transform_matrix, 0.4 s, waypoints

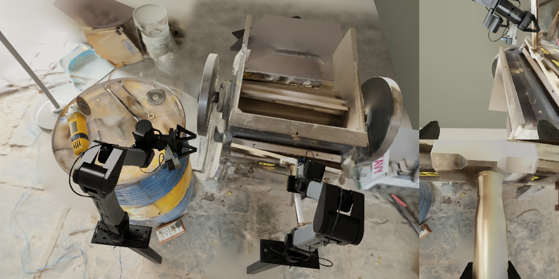R 290 -359 -20, 47 -2 -88, -3 -100 0, 27. L 319 79 185, 6 -100 -1, -3 0 -100, 92. Camera -148 -12 988, 52 3 -85, 10 -99 2
right matrix: 0.884 -0.031 0.466 0.290 -0.025 -1.000 -0.019 -0.359 0.466 0.005 -0.885 -0.020; gripper: 0.027
left matrix: -0.998 -0.034 0.062 0.319 -0.062 0.004 -0.998 0.079 0.033 -0.999 -0.006 0.185; gripper: 0.092

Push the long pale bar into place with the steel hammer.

right matrix: 0.896 -0.031 0.443 0.281 -0.030 -1.000 -0.009 -0.355 0.443 -0.006 -0.896 -0.030; gripper: 0.000
left matrix: -0.998 -0.033 0.062 0.319 -0.062 0.004 -0.998 0.079 0.032 -0.999 -0.006 0.185
